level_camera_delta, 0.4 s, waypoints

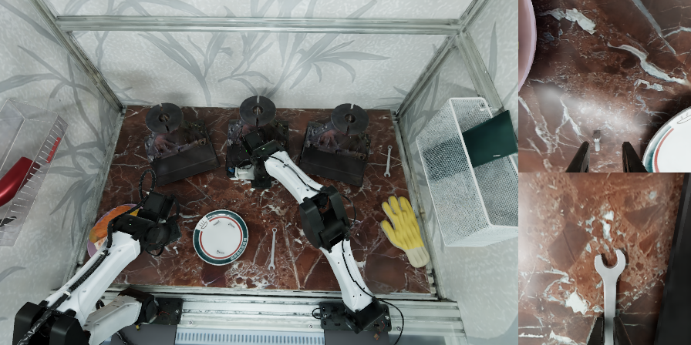R -11 913 398, -14 99 8, 2 -8 100, 8. L -288 863 193, -3 98 18, 90 -5 43, 27. Camera 927, -1 90 43, 100 1 0

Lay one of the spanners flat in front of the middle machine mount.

R496502497498499502492 L502509483480496497501
